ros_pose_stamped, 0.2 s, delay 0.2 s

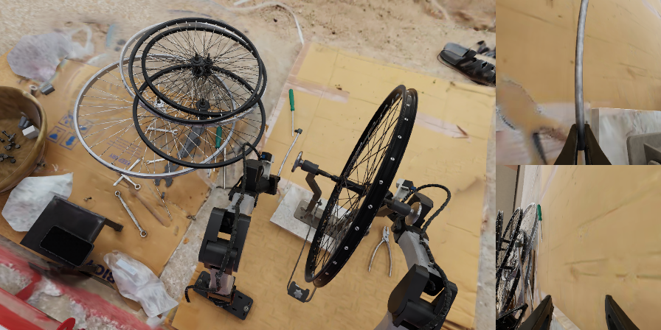R 560 -99 73, 56 67 -49, 2 -60 -80, 51. L 444 227 60, 71 -34 -62, 1 -87 49, 9. Camera 52 143 1040, 36 19 -91, 47 -88 0
right_pose: {position: {x: 0.5597, y: -0.0990, z: 0.0728}, orientation: {x: -0.854, y: 0.124, z: -0.263, w: 0.431}}
right_gripper: {position: 0.0506}
left_pose: {position: {x: 0.4439, y: 0.2267, z: 0.0603}, orientation: {x: 0.893, y: 0.104, z: 0.371, w: 0.234}}
left_gripper: {position: 0.0086}

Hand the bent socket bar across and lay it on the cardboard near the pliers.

right_pose: {position: {x: 0.5879, y: -0.0639, z: 0.0916}, orientation: {x: -0.789, y: 0.130, z: -0.250, w: 0.545}}
right_gripper: {position: 0.0510}
left_pose: {position: {x: 0.4888, y: 0.1900, z: 0.0772}, orientation: {x: 0.853, y: 0.128, z: 0.363, w: 0.351}}
left_gripper: {position: 0.0000}
